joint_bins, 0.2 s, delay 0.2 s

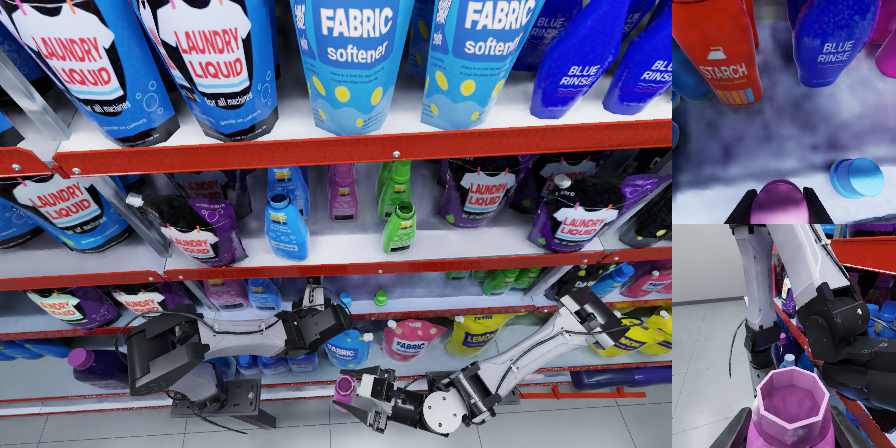R joints 115 51 21 24 44 3, -24 0 235, 31 95 -9, 95 -31 2, 50. L joints -70 88 39 -12 -43 -53, 220 58 68, 77 -9 -63, -11 -99 1, 31. Camera -136 -3 969, 54 1 -84, -3 -100 -3

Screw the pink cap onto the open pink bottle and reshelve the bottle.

127 127 129 127 127 128 23 130 93 122 106 150 139 0
